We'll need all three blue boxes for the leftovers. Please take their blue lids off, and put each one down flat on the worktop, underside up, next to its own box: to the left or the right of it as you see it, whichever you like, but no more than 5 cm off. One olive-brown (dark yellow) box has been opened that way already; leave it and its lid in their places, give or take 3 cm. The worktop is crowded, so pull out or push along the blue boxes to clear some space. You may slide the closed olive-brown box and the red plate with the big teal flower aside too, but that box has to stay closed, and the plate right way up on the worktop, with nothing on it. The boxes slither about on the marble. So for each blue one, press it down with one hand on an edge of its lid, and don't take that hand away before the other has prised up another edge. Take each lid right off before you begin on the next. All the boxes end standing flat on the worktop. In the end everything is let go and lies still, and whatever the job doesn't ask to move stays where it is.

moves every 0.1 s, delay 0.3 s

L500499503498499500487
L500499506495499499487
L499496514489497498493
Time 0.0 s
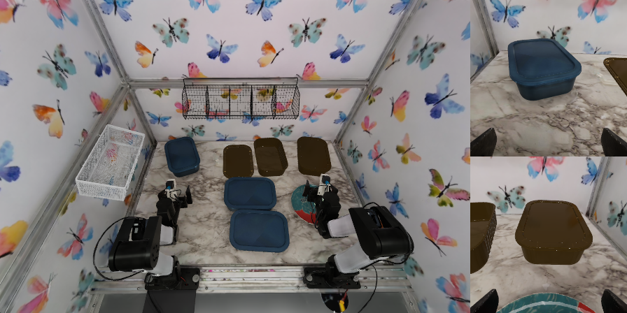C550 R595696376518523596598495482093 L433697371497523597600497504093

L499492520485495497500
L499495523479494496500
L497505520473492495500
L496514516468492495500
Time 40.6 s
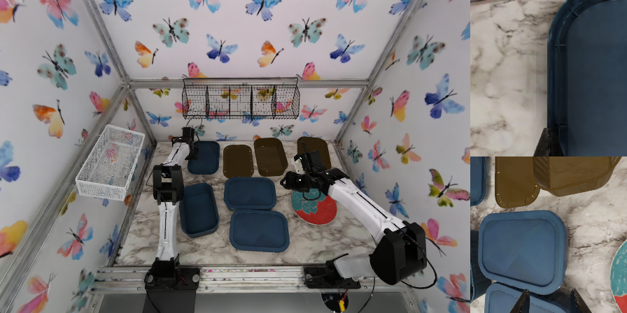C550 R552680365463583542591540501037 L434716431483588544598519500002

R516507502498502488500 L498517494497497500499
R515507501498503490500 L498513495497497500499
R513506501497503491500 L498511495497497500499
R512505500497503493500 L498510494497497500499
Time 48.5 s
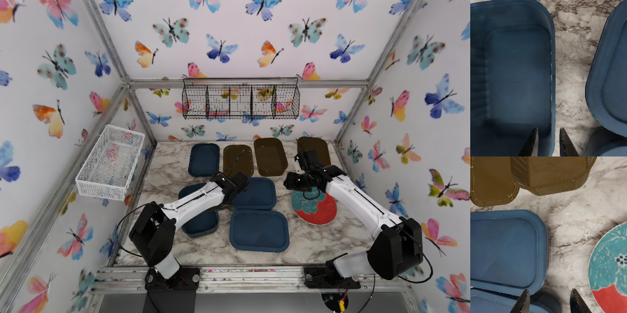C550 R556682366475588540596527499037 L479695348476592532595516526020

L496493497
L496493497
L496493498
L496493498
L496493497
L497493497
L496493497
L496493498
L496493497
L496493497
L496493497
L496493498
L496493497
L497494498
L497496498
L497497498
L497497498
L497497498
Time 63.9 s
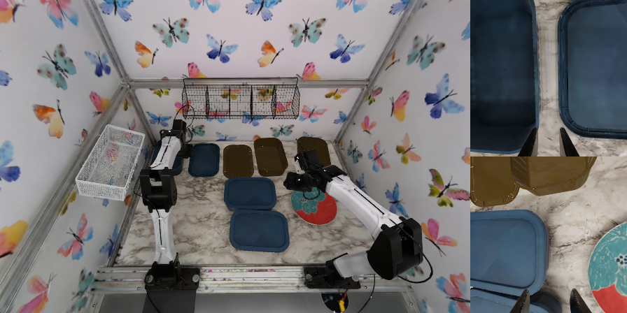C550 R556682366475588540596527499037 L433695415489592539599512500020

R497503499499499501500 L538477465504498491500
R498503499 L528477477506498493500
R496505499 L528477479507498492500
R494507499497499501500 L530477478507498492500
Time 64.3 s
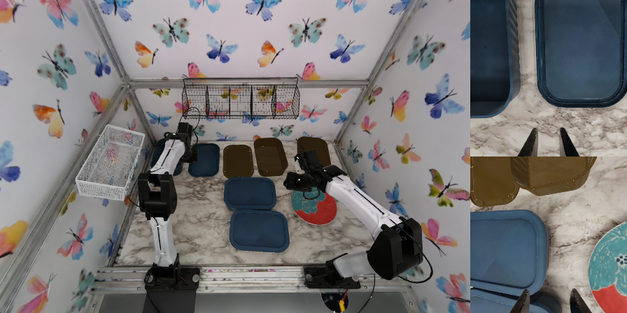C550 R556682366475588540596527499037 L443692404494593536600506500020

R492509499496499501500 L536479471506498491500
R493508499497499501500 L529477478506498493500
R491505499497499502500 L530477478507498492500
R489504498497498503500 L530479476507497491500
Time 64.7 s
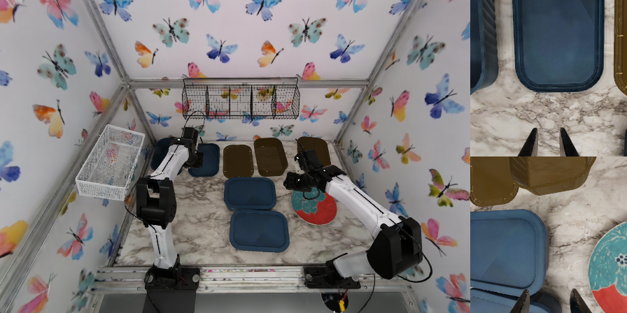C550 R556683366476589539596527499037 L452692397500593536600500500020

R487506498496498503500 L533482469505497490500
R488504499497498502500 L527480477505498492500
R488502499498498503500 L529479479506498491500
R488501499498498503500 L529481476506498491500
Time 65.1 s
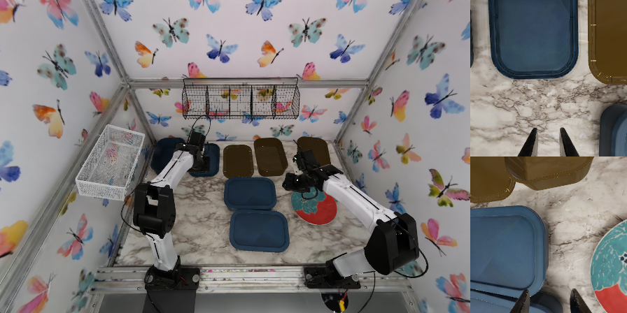C550 R555686366475590536596527498037 L461691390506592538600493500020

R487503499497498503500 L533484469505498490500
R488502499497498503500 L527482476505498492500
R488503499497498503500 L527482478505497491500
R488503499497498503500 L527485477505497491500
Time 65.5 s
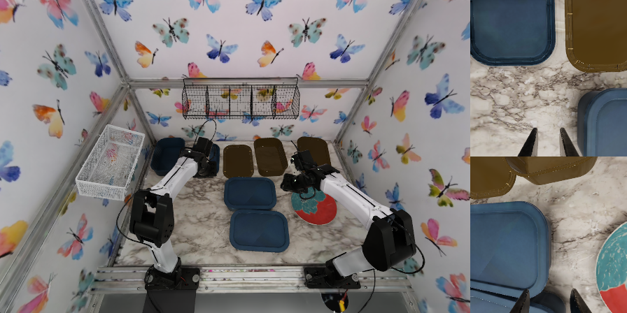C550 R553688366474591533596528497037 L470690383513591539599486499020

R487504498497498503500 L528488473504497491500
R488503498497498502500 L523486478505498493500
R488502498497498502500 L518488484505497494500
R489501499498498502500 L514492487505497495500
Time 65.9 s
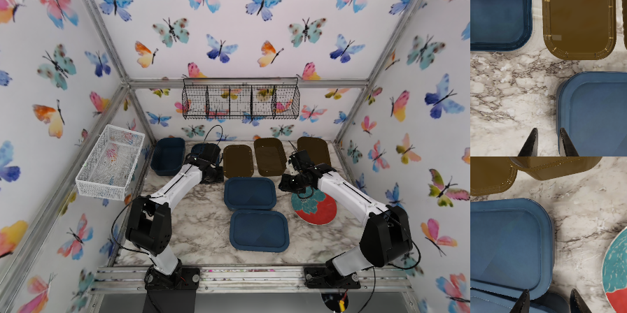C550 R551690366473591530596529497037 L479690375519590540598480499020

R489502498497498502500 L512496487504497496500
R490503497497498502500 L511495487504497497500
R491502497497498502500 L509492490505497497500
R492501497498498502500 L505489493506497497500
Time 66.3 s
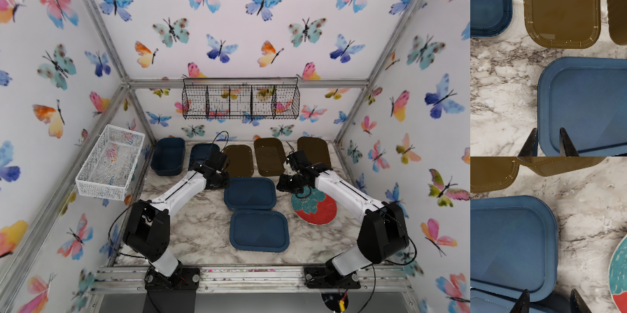C550 R549691366472592528595530497037 L486691370523589540597475498020

R492500497498498502500 L502489494506497498500
R492500497498498502500 L501489495506497499500
R492501498498499502500 L502490495505497499500
R492501497498499502500 L502492494505497499500
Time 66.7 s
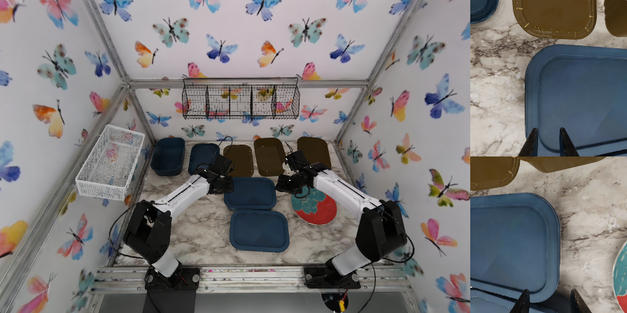C550 R548692366471592526595530497037 L490694367525589539596474498020

R492501498 L500491495505497499500
R493500498 L498490496505497500500
R493500498 L497486498505498500500
R494499498 L497485498505498500500
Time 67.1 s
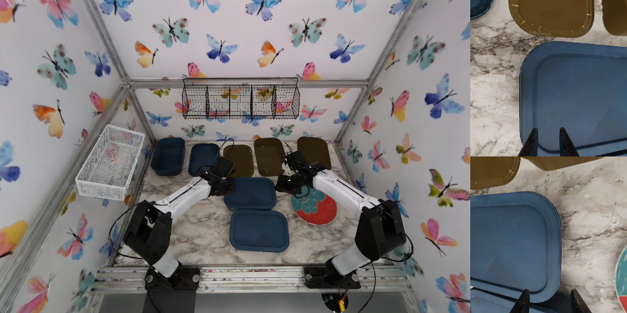C550 R548692366471592525595531497037 L492695366525588540596473499020

R494499498 L497486498505498500500
R494499498 L497486498505498500500
R494499498 L497486498505498500500
R494499498 L497486498505498499500
R495499499 L497486498505498499500
R497499500 L497487498504498499500
L498491498503498500500
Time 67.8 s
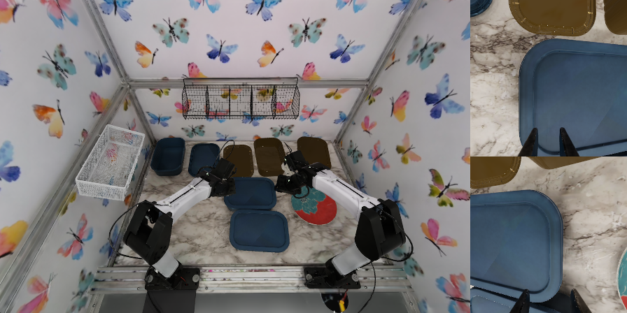C550 R547693365470592525595531497037 L492696366525588540596473499020

L497493498
L498493498
L497493498
L497493498
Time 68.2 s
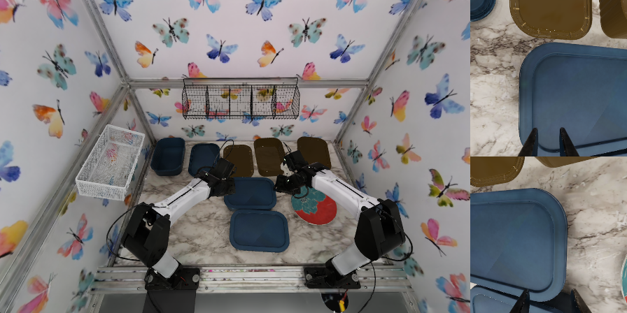C550 R546692365469592524595532498037 L492694366525587542596472499020

L497493498
L498493498
L497493498
L498494498
L498495498
L498496498
L498496497
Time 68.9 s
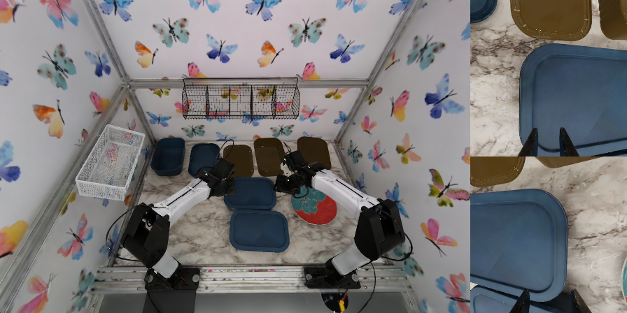C550 R546692365469592524595533498037 L492693366525587543596473499020

L498496497
L498496497
L498496498
L498495498
L499496498
L499497499
L499498498
L498498499
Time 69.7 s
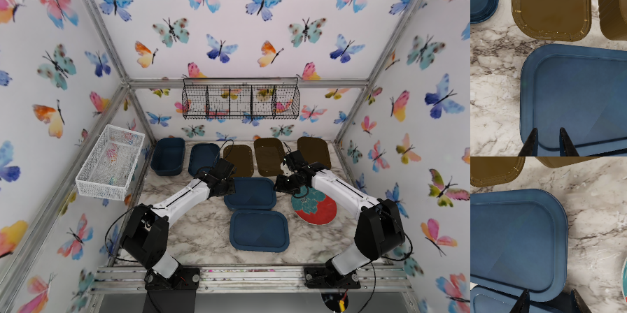C550 R546692365469592524595533498037 L491693366525586544596473500020

L498498499
R500507500 L498504498500500500500
R500514500 L498510498
R499526501500501499500 L497519498499501501500
R500535500 L498522500
R500531500 L499518501
R500525502 L501518502
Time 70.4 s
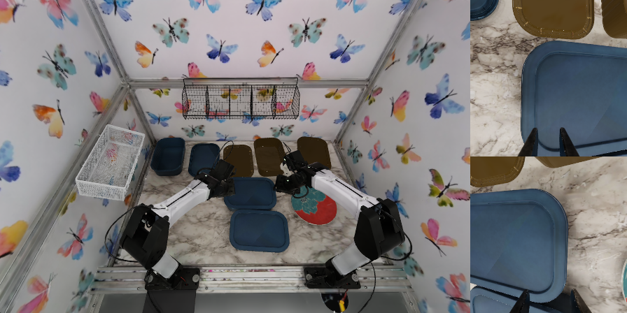C550 R546693365469592524595533498037 L491695365524587543596473500020

R499519505503501499500 L502517502
R499515504503501499500 L502515502
R500517502 L501515501
R502516501 L501515502
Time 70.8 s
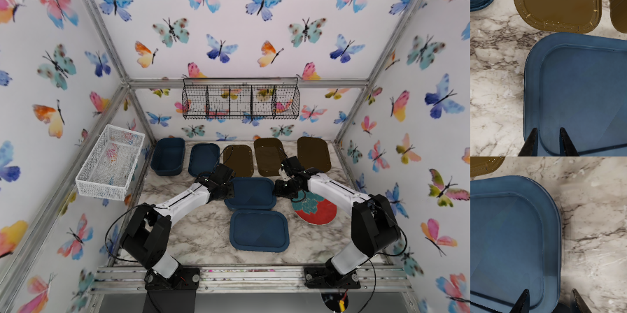C550 R546702365470593522595532497037 L490699364525587543596473500020

R502514501 L500514501
R503514500 L500513500
R503514500 L500511500
R503513500 L500509500
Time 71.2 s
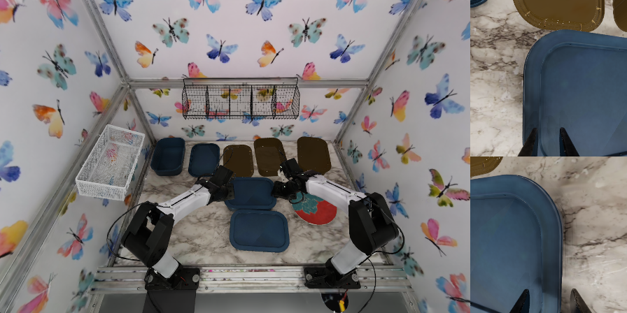C550 R545705365469592523595532497037 L491702365525586544596473500020

R502510500 L501507500
R502507500 L501506501
R502505498500500499500 L501504501500501501500
R501502498500500500500 L501503502
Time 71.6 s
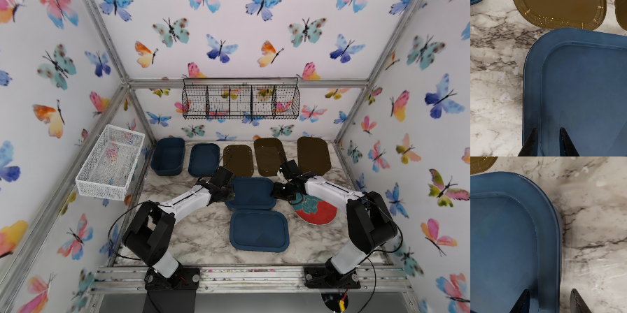C550 R545707365469592524595533497037 L491703365525586544596472499020

R501502498 L501502502
R501503498 L500503502
R501503498 L500503502
R501503498 L500503502
R501503498 L500503501
R501503498 L500503501
R501503498 L500503501
R502503498 L499503501
R502503498 L499503502
R502502497 L499503501
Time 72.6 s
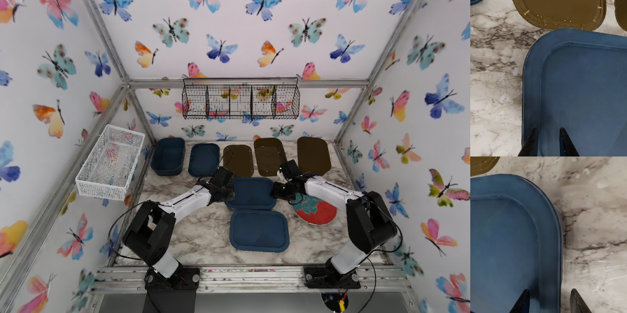C550 R545707366469592524594533497037 L491704365525586544596472499020

R502502497 L500502501
R502502497
R502502497 L500502501
R502502497 L500502501
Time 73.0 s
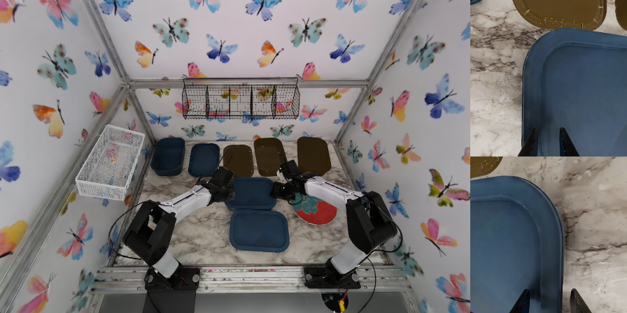C550 R545707366468592525594533498037 L491704365525586544596472499020

R502502497 L500502501
R502502497
R502502497
R502502497
R502502497
R502502497
R502502497
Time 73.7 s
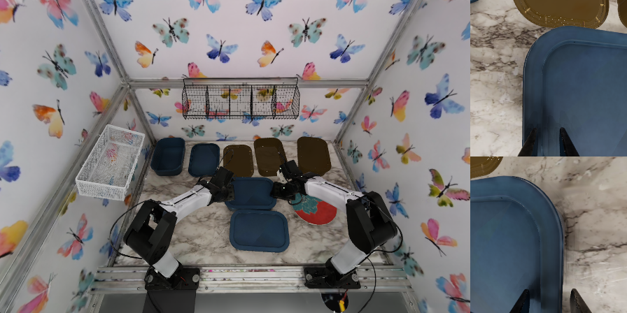C550 R545707366468591525594534498037 L491705365525587544596473499020

R502502497
R502502497
R502502497
R502502497
R501502498499500499463 L499501499
R501501498499500499463 L499504497498500500500
R505505497498501497479 L498508495497500501500
R507506496497501496482 L497511492495500502500
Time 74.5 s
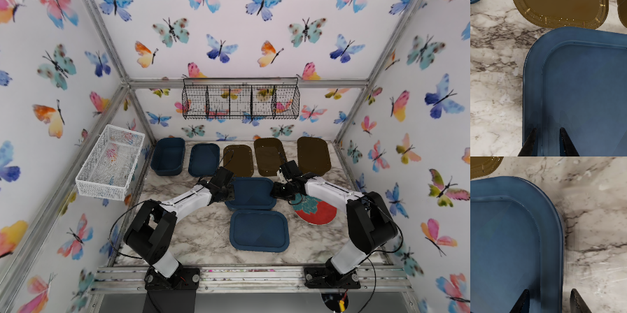C550 R544707366467591525594534498029 L491704365525586544596473499020

R509506495497501494482 L497511491495500502500
R511505493496502492482 L496511491495500502500
R512501492495502490490 L496511491495500502500
R514497491495502487490 L496511491495500502500
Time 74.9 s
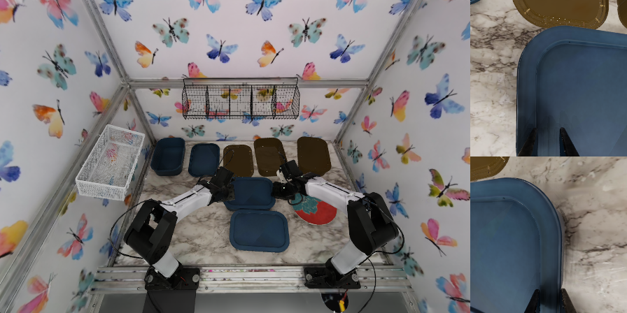C550 R544706366467591526594535498018 L491705365525586544596473499020

R514491491495502484490 L496511491495500502500
R514487492495502483490 L496511491495500502500
R513484493495502482490 L496511491495500502500
R511483494496501483490 L496511491495500502500
R509483496497501485490 L495512491495500502500
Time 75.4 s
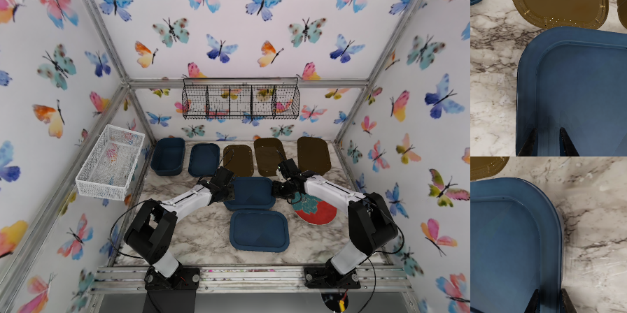C550 R544704366470592525595531497019 L491705365524586544596473499020

R506484498497500487490 L495512490495500502500
R505486499497500489490 L495513490495500502500
R504488499498500491490 L495513490495500502500
R501490499498500493490 L494509490495500502500
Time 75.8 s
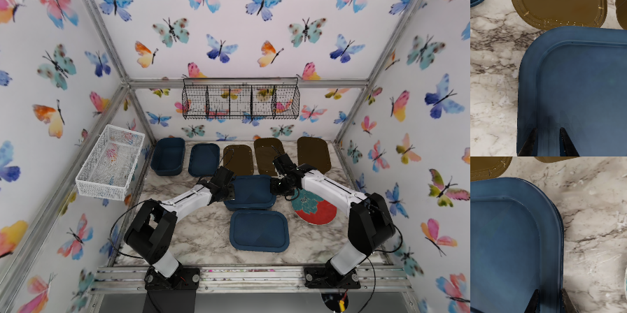C550 R543697365482595525598519497019 L491704366525586544596473499020

R499490499498499495490 L494505491496500502500
R497489500498499498490 L489491493497500500500
R495489500499498502490 L484477496499500498500
R494491501499498503490 L485476497
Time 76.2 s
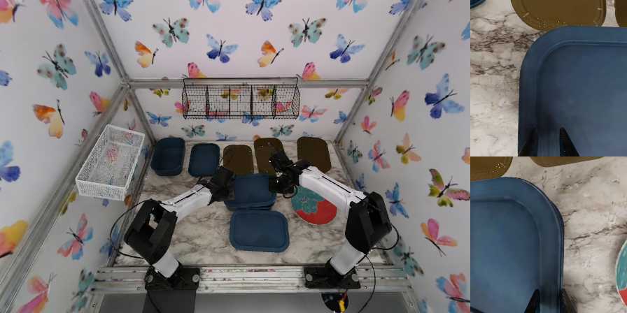C550 R542694365488596525599513497018 L491704366525586545596473499020

R494488503500498506490 L479469500502501493500
R494485504501498508490 L475465502503502489500
R494483506502498509490 L472466502503502488500
R492479508503498513490 L473471499502503484500
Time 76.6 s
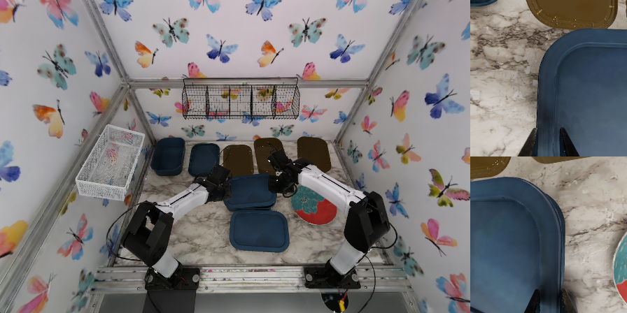C550 R542693364489597522599512497018 L486702365523588542597474501020

R491474509505497516490 L478477494501505480500
R489471510506497520490 L486482491500507476500
R487469511507497523490 L497481491500508472500
R483469514508498526490 L508479493501509470500
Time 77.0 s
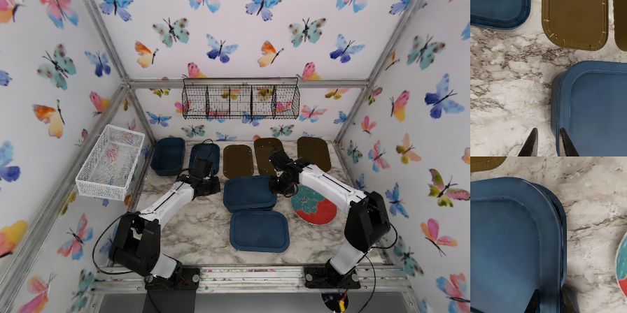C550 R543693363486597519599515496018 L476694368531584545593464504020

R481469516509498529490 L511476495503509468500
R477467517510498531490 L511474496504508468500
R473464518511498533490 L511474496504507468500
R469461519512498534490 L517474497504507470500
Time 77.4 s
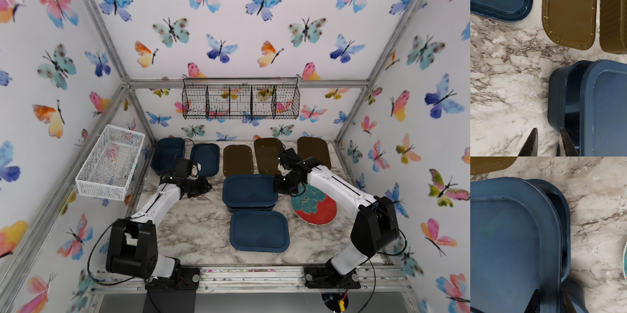C550 R544690362472594517595529494018 L470693367550576541582443506020

R468459518512499535490 L522475498504506471500
R469457518512499536490 L528476498503506474500
R470455519513499536490 L531478499502505475500
R471452520513499537490 L533477500503504477500
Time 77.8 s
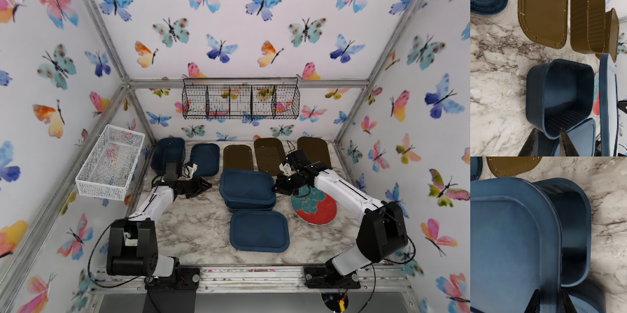C550 R541688362452586518586550493018 L471689366569560540565424504020

R471449519514498537490 L535477500503504477500
R472447518515498537490 L534476500503503478500
R473444518516498537490 L533475502503503478500
R475441516517498537490 L532474502504503478500
